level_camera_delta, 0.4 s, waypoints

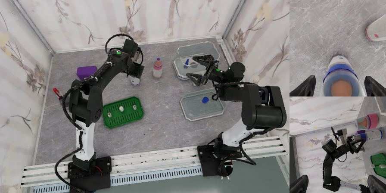R 206 651 494, -92 -2 40, -11 97 -20, 96. L -75 766 557, 16 91 39, 92 0 -38, 76. Camera 872, -2 89 47, 100 2 0

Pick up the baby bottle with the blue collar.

R500500500500500500501 L500500500500500500460
